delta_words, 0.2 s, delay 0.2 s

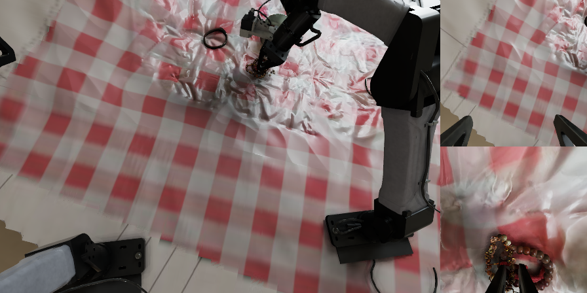R 151 526 440, -36 93 -3, 40 18 90, 16. L -302 237 197, -6 88 48, 99 1 11, 92. Camera 547, 6 94 33, 100 -6 0

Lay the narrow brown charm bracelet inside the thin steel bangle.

R left 2 up 3 away 1 tipaway 0 close 1 L right 0 open 1
